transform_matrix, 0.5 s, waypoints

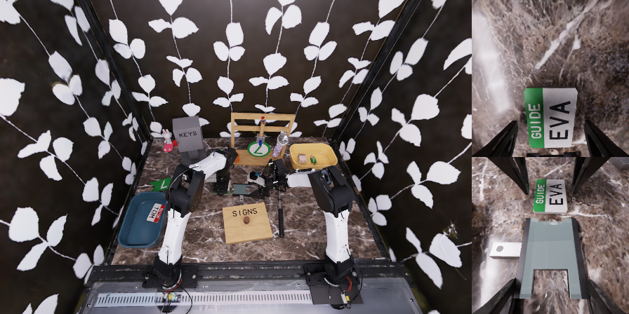R 377 -21 13, 6 82 -57, 100 -7 0, 69. L 384 130 19, 1 9 -100, 100 -6 1, 73. Camera -131 74 873, 64 -2 -77, -1 -100 1
right matrix: 0.036 0.998 0.057 0.377 0.573 -0.067 0.817 -0.021 0.819 0.003 -0.574 0.013; gripper: 0.069
left matrix: 0.058 0.998 0.014 0.384 0.994 -0.059 0.092 0.130 0.093 0.009 -0.996 0.019; gripper: 0.073

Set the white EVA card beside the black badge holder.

right matrix: 0.043 0.998 0.053 0.375 0.579 -0.068 0.812 -0.022 0.814 -0.004 -0.581 0.012; gripper: 0.058
left matrix: 0.129 0.992 0.010 0.383 0.989 -0.130 0.071 0.131 0.072 0.001 -0.997 0.055; gripper: 0.074
